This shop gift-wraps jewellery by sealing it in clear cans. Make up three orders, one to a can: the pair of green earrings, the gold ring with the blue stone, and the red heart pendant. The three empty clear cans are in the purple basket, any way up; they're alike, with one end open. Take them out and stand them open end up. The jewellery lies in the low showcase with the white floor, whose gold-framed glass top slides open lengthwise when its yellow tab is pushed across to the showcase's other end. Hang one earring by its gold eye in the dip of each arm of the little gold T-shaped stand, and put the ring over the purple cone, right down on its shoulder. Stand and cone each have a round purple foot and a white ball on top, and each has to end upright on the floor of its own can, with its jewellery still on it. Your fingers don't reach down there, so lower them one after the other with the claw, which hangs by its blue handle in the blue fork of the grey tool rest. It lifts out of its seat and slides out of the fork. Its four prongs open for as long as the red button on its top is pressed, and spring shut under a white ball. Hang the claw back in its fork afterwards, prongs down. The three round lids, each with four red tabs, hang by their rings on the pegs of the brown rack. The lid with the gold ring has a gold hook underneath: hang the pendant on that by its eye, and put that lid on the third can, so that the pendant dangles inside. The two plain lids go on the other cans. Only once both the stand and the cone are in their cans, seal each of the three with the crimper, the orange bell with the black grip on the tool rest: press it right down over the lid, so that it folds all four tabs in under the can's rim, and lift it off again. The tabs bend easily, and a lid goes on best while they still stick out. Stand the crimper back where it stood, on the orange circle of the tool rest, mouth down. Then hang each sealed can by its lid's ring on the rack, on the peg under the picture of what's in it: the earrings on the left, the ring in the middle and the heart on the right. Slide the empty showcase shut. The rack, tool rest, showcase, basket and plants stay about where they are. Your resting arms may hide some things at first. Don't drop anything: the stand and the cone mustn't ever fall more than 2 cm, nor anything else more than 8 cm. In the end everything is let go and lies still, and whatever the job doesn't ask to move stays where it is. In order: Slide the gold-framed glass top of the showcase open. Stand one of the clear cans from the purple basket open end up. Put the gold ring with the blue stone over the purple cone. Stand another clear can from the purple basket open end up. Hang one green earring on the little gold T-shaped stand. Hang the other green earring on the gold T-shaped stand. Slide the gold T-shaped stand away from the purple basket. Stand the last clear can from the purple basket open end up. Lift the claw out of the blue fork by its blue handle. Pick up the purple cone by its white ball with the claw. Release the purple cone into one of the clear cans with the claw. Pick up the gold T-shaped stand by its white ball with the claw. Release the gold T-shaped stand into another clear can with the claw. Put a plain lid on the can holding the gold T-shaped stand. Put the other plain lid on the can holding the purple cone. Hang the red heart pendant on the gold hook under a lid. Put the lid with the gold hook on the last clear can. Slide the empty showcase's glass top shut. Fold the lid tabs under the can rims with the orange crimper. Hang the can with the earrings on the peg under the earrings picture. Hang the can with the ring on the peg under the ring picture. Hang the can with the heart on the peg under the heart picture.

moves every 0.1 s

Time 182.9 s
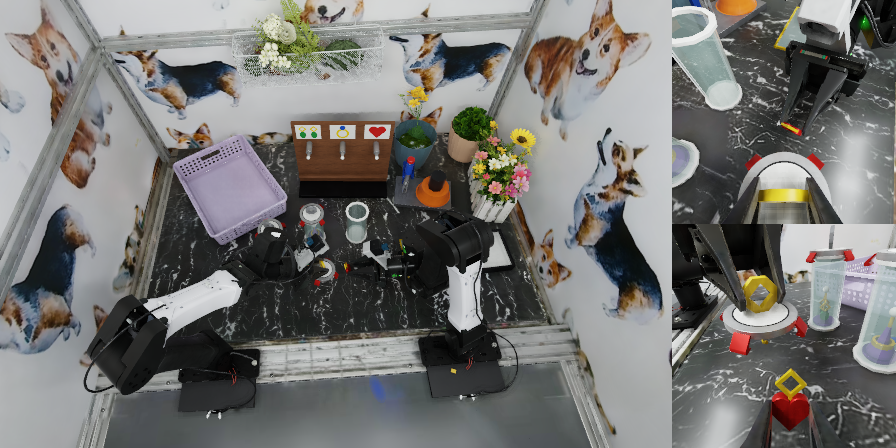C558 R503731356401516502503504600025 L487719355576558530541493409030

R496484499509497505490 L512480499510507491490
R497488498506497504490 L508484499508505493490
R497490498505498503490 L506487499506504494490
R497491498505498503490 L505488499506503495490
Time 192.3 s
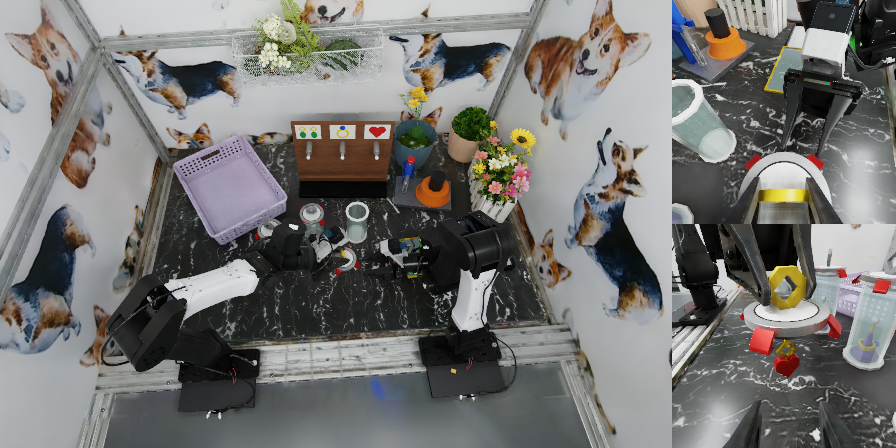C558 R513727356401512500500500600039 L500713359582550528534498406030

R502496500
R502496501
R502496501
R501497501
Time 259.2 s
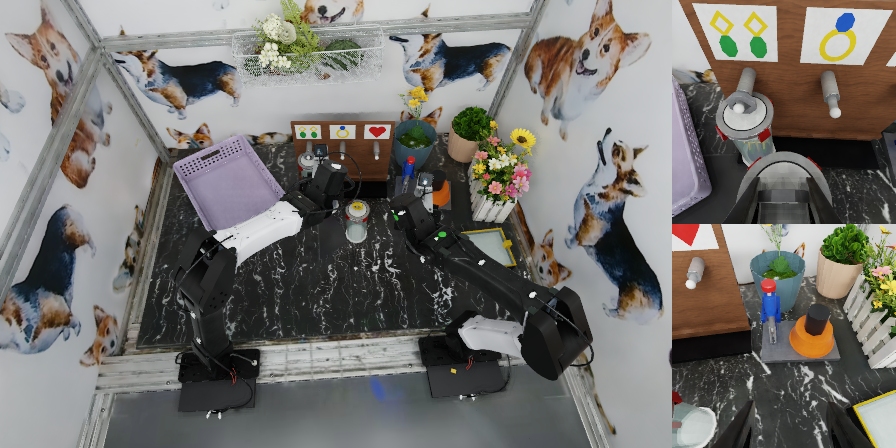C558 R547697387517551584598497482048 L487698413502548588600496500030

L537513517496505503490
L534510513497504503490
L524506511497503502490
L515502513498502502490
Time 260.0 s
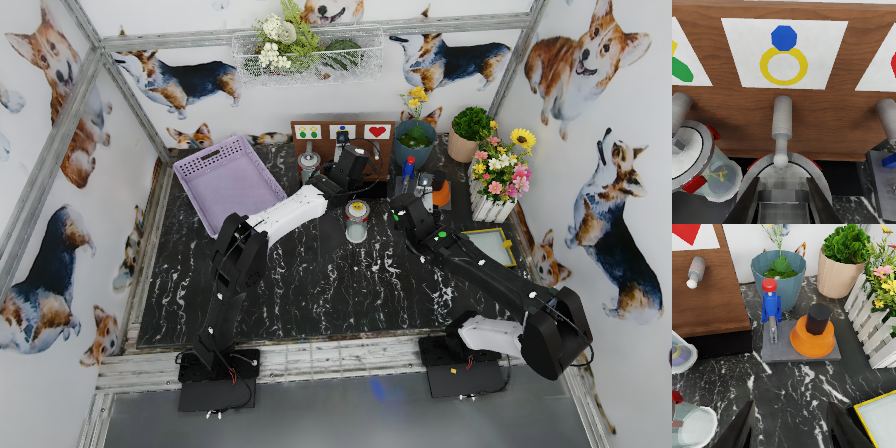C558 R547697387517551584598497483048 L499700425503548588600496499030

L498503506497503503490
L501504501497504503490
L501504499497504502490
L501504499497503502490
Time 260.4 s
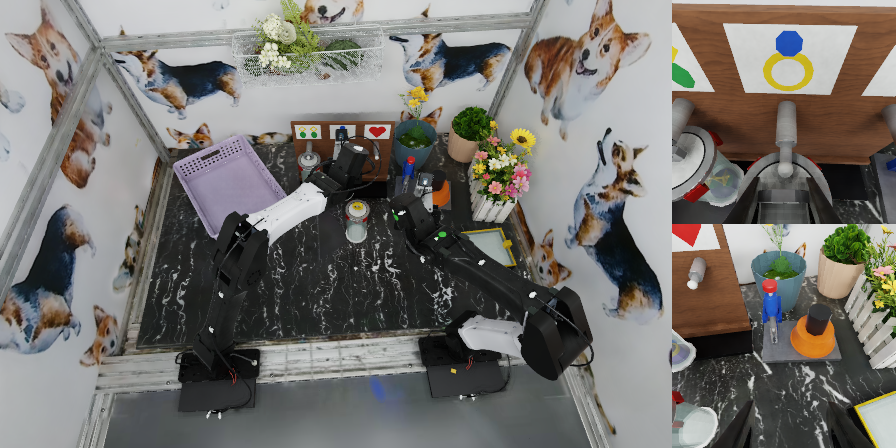C558 R547697387516551584598497483048 L499700426502548587600497499030

L501503499497503502490
L501503499497503502490
L501502500498503502490
hold
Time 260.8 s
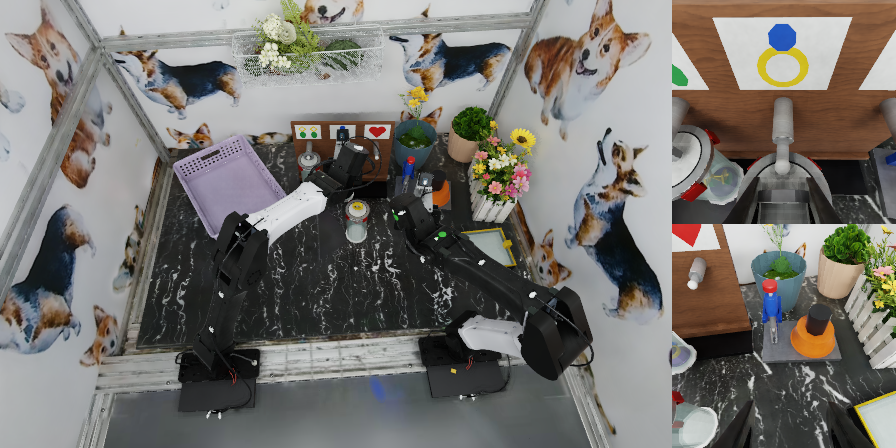C558 R547697387516551584598497483048 L499701426504550586600498497030

hold
hold
hold
hold
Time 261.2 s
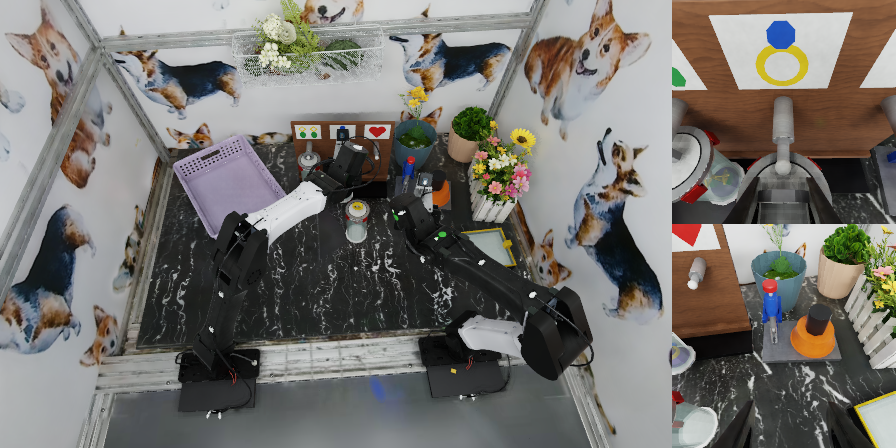C558 R547697387516551584598497483048 L499701426504551586600499496030

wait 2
L500499502
L500499503
L500499505
L500500505
L499501505
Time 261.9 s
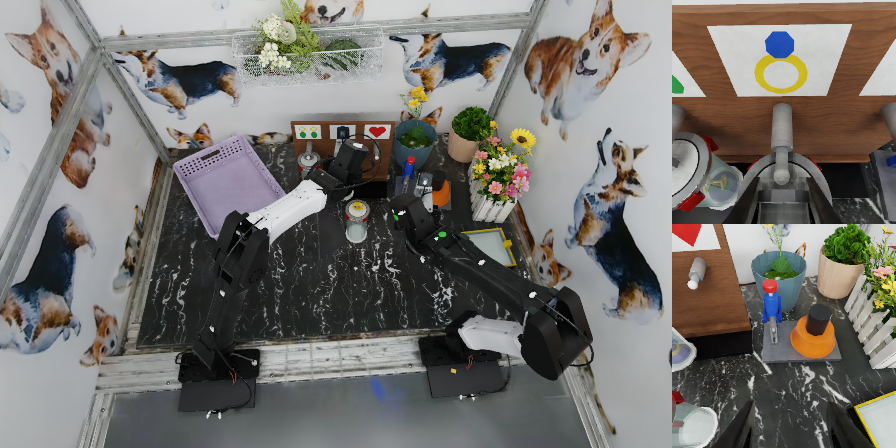C558 R547697387516551584598497483048 L499701428504550586600498496030

L499502503
L499502502
hold
hold
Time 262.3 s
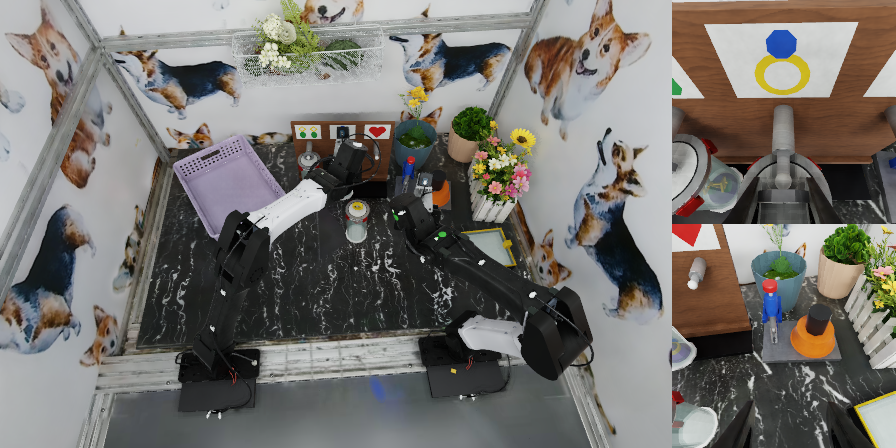C558 R547697387516551584598497483048 L499701428504551586600499496030

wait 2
L500500501
L500500502
L500500504
L500500505
L500500505
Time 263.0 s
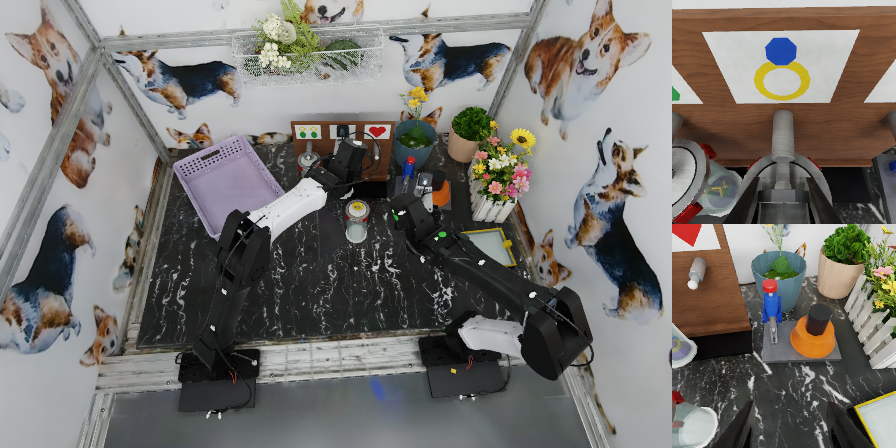C558 R547697387516551584598497483048 L499701430504550586600499496030

L500501505
L500501505
L501501506
L501502506
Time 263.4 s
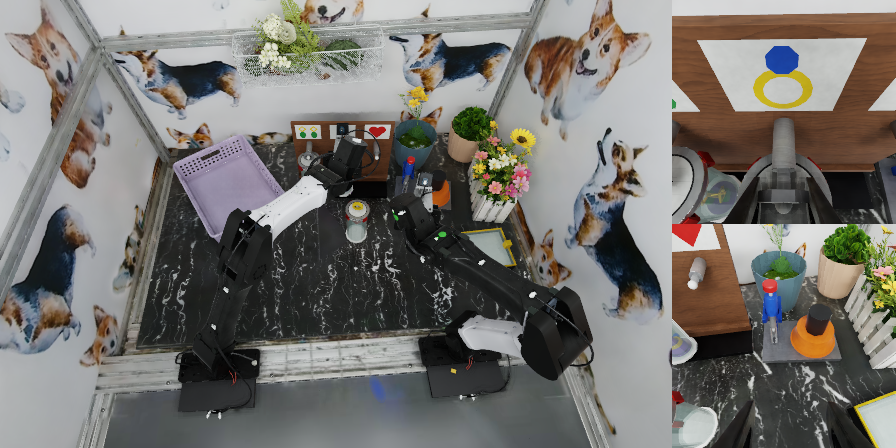C558 R547697387516551584598497483048 L499701432504550586600499496030

L501502506
L500503503
L500505502
L500505501
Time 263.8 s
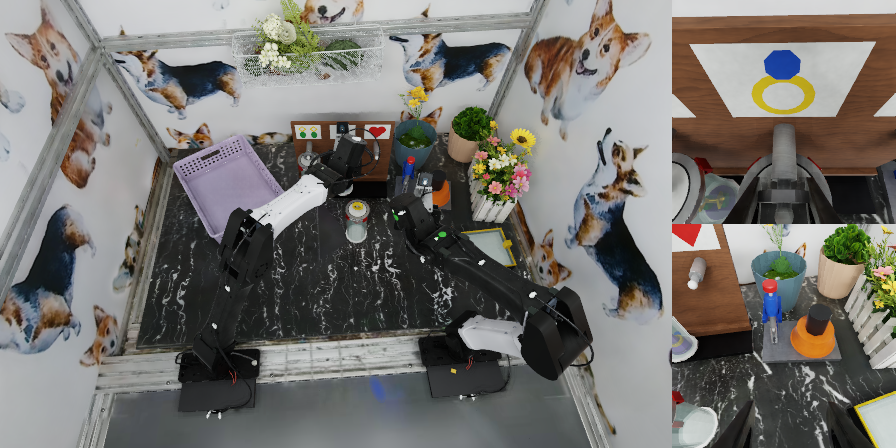C558 R547697387516551584598497483048 L499702433504551586600499496030

L500505500
L501505500
L501504500
L500504500
L500504500
L500503500
L500504500
L501504500
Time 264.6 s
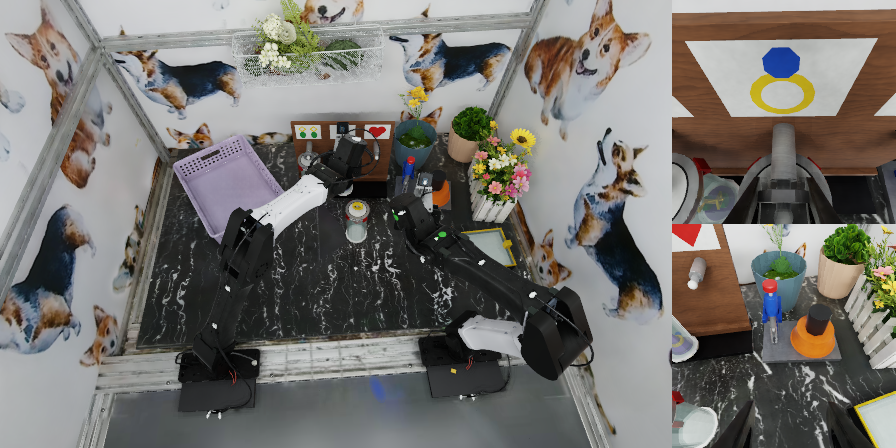C558 R547697387516551584598497483048 L499702433504551586600499496030

L500504500
L500503500
hold
hold
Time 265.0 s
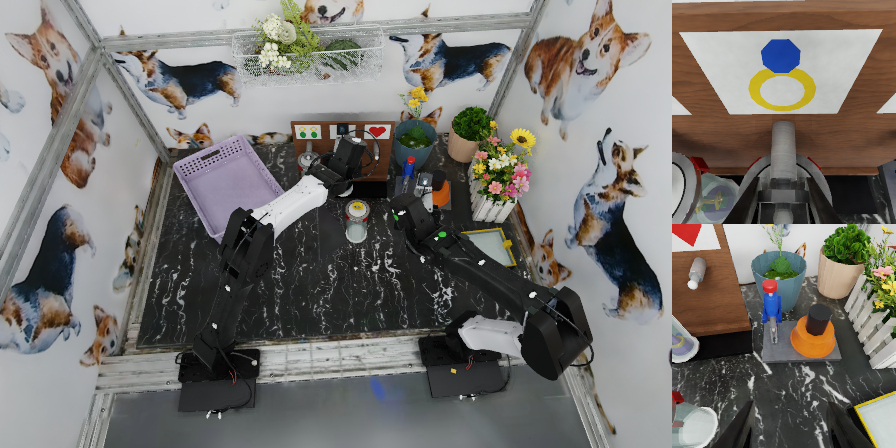C558 R547697387516551584598497483048 L499703433504551586600499496030

hold
L500501500500500500517
L500501499500500500517
L500501499500500500513
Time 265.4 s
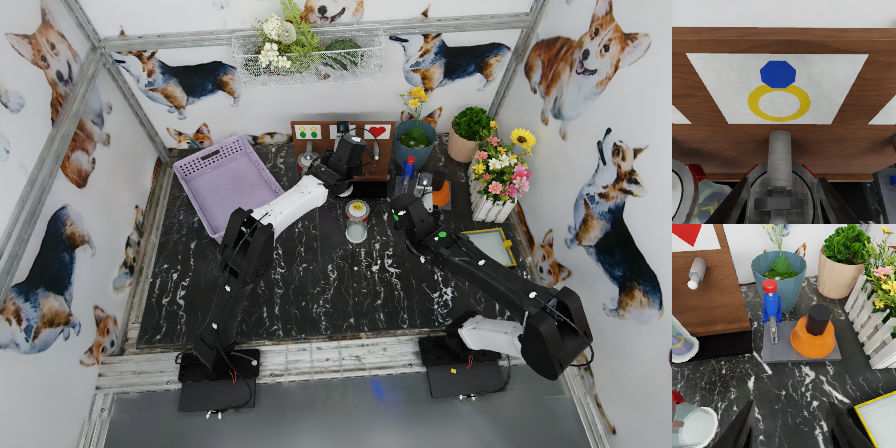C558 R547697387516551584598497483048 L500701434505548588600496496046

L497507496497500502500
L496509495496500503500
L496509495496500503500
L497507491496500503500
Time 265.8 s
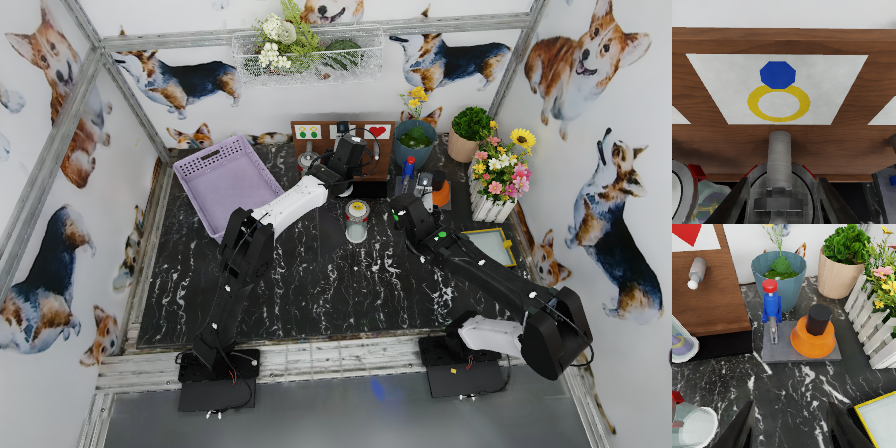C558 R547697387516551584598497483048 L500702434505548587600497496046

L498503488497500502500
L499492478
L499479470
L489467464
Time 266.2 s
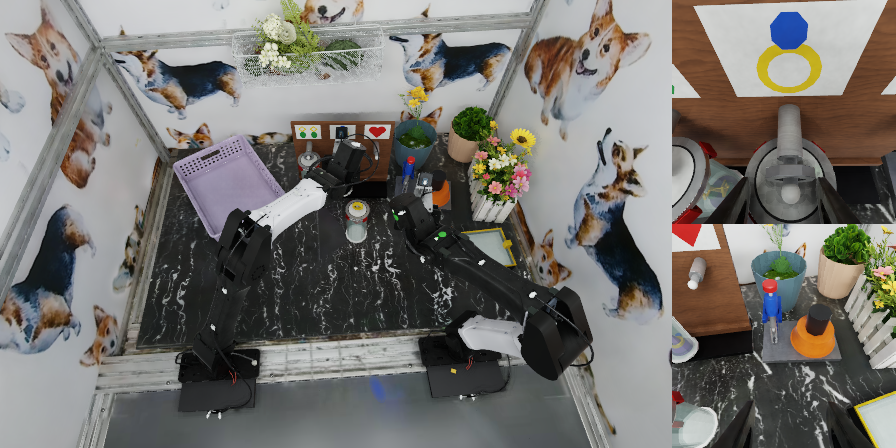C558 R547697387516551584598497483048 L498703429503552585600500496046

L481457463500500498500
L458451472500500497500
L442450480500501497500
R495500501 L428460483499502497500
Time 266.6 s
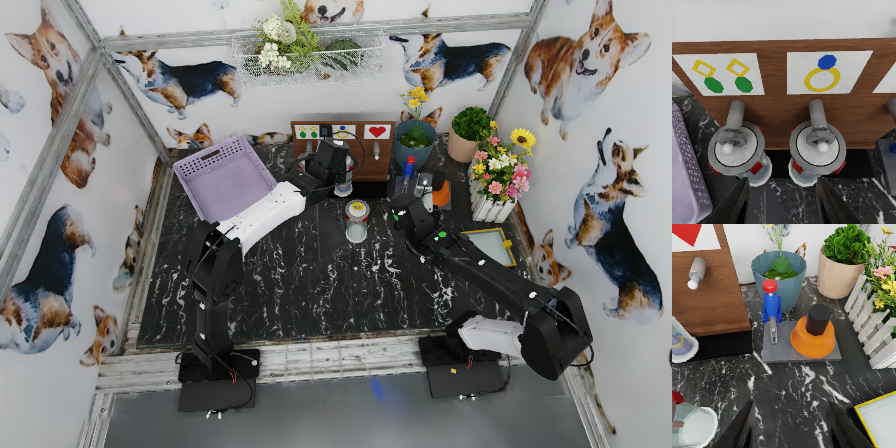C558 R547697387516551584598497483048 L485689419504551586600499496046

R491499502 L424469482499504498500
R472496504498501501500 L429482473499507499500
R456492507498503501500 L436488467500510499500
R439489506499504501500 L442495461502511499500
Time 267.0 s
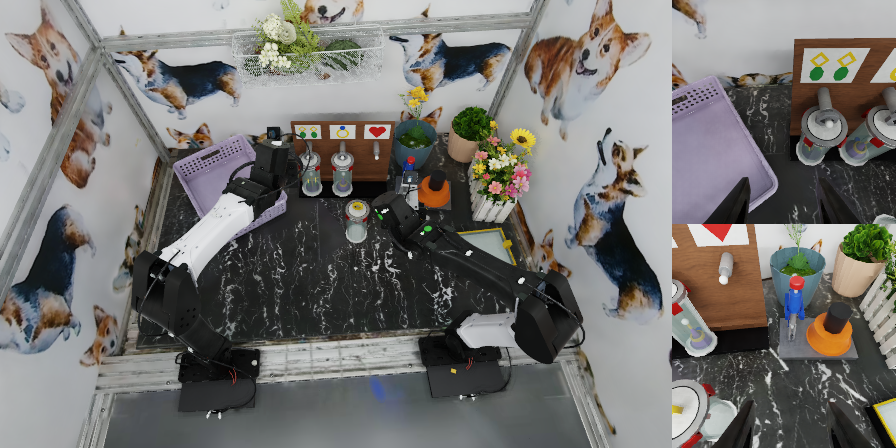C558 R535696389513553584599497487048 L457685409504554584600499497046

R435492501500506501500 L446497458504512498500
R440503495501508499500 L453503455506513498500
R446511492502508498500 L459505454507513498500
R464514491503508498500 L475504463507512499500
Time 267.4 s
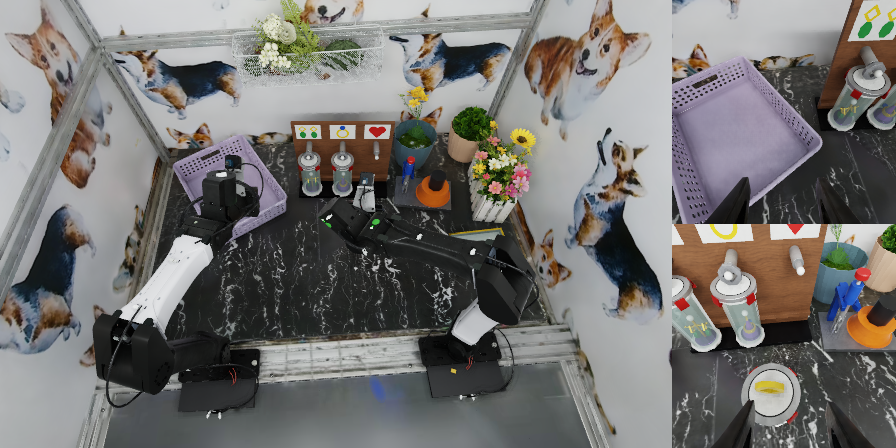C558 R511698387512554583599498487048 L436690392507553585600499492046

R478513493503508498500 L488500473507512499500
R494504497503507498500 L501495489506510499500
R501498500503506499500 L506495497505508499500
R504496501503505498500 L509493502504506499500
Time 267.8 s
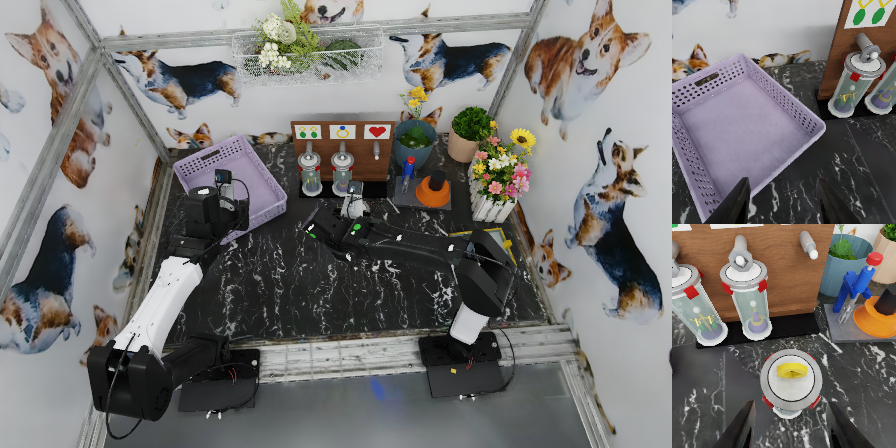C558 R507701385515553583599498484048 L433691387512551585599499486046

R504497501503504498500 L507493502504504498500
R503497501502503497500 L506492502503503498500
R502497501502502497500 L506493502503503498500
R501498501501502497500 L504494501503503499500
